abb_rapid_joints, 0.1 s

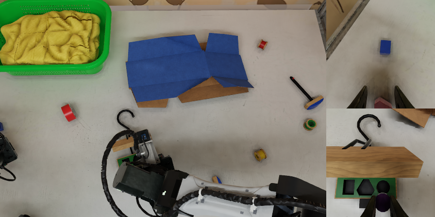R joints 71 99 54 -19 30 46, 202 17 47, 59 19 -78, 30 -95 0, 21. L joints 28 68 20 -4 0 0, 246 438 29, 54 30 -79, 47 -88 -1, 40. Camera 14 -27 834, 40 1 -92, 0 -100 -1
T_ROB_R: MoveAbsJ [70.8,98.6,53.7,-19.3,30.2,45.9], vmax, fine, tool0;
T_ROB_R: g_MoveTo 21.2;
T_ROB_L: MoveAbsJ [27.9,68.0,19.8,-3.5,-0.4,-0.3], vmax, fine, tool0;
T_ROB_L: g_MoveTo 40.4;

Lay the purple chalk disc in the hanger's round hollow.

T_ROB_R: MoveAbsJ [70.9,98.6,53.4,-19.5,30.3,46.0], vmax, fine, tool0;
T_ROB_R: g_MoveTo 0.0;
T_ROB_L: MoveAbsJ [28.2,69.9,21.4,4.5,1.8,1.3], vmax, fine, tool0;
T_ROB_L: g_MoveTo 40.9;
